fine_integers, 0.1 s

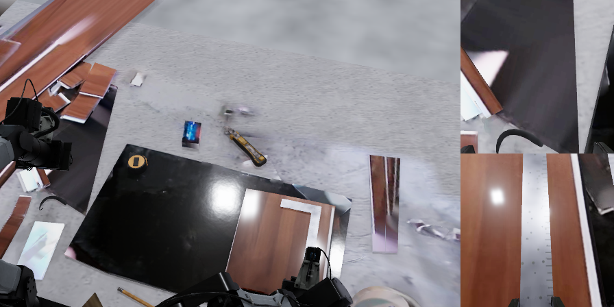R 236 -359 32, 71 2 -71, 4 -100 2, 23. L 327 312 139, 44 13 -89, 25 -97 -1, 82. Camera -194 -309 1035, 59 18 -79, 29 -96 0
23626,-35896,3175,29001,696,12057,2263,32665,31209,13869,-29604,-3704,-7153,8173

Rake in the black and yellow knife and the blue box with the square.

22970,-35221,2650,29175,439,12169,0,32692,31217,13844,-29584,-3705,-7162,8210
